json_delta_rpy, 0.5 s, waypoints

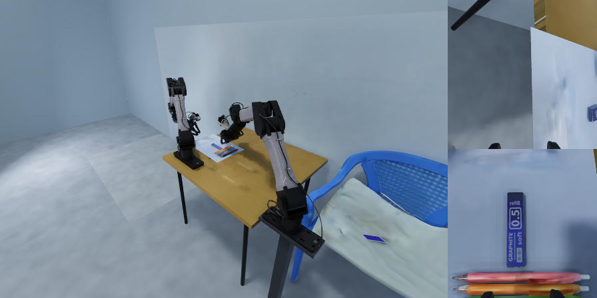R 217 250 67, 2 63 -78, 100 -4 0, 41. L 218 519 26, 46 -63 -63, -4 -72 69, 34. Camera -496 -509 598, 59 64 -49, 73 -68 0

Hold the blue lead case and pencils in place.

{"right": {"position": {"x": -4.0, "y": 5.2, "z": -0.2}, "rotation": {"roll": 0.5, "pitch": 0.2, "yaw": 1.1}, "grip": 0.44}, "left": {"position": {"x": -1.5, "y": -10.2, "z": 11.1}, "rotation": {"roll": -4.5, "pitch": 0.5, "yaw": 1.0}, "grip": 0.36}}
